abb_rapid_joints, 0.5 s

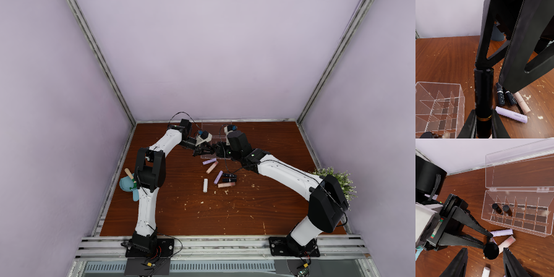R joints 42 93 73 -12 3 35, 387 0 196, 67 49 -56, 25 -86 -45, 42. L joints -15 129 106 -56 70 77, 401 31 144, -18 -92 -33, -98 19 2, 18. Camera -116 46 872, 64 1 -77, -1 -100 -2
T_ROB_R: MoveAbsJ [41.6,93.4,73.0,-12.3,3.0,34.7], vmax, fine, tool0;
T_ROB_R: g_MoveTo 42.2;
T_ROB_L: MoveAbsJ [-15.2,128.9,105.9,-55.5,69.9,76.6], vmax, fine, tool0;
T_ROB_L: g_MoveTo 18.1;

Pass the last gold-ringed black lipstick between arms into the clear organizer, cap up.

T_ROB_R: MoveAbsJ [41.0,96.0,72.9,-10.1,2.0,34.5], vmax, fine, tool0;
T_ROB_R: g_MoveTo 42.5;
T_ROB_L: MoveAbsJ [-15.2,129.0,105.9,-55.6,69.9,76.8], vmax, fine, tool0;
T_ROB_L: g_MoveTo 0.0;
